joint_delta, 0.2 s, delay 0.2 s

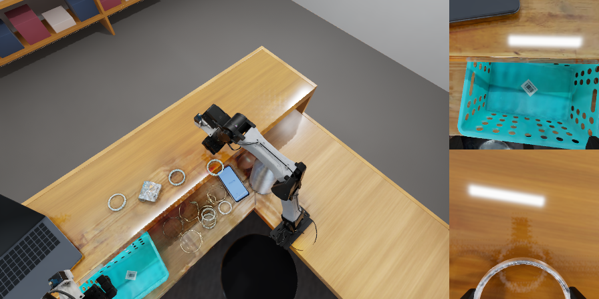R joints 9 111 128 -81 0 -1, 435 -243 274, 43 7 -90, 16 -99 1, 66. L joints 13 77 97 -83 7 10, 276 350 301, 46 -2 -89, 0 -100 2, 95. Camera 68 21 1092, 34 -30 -89, -67 -75 0

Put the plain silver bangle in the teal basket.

R502496502505495499495
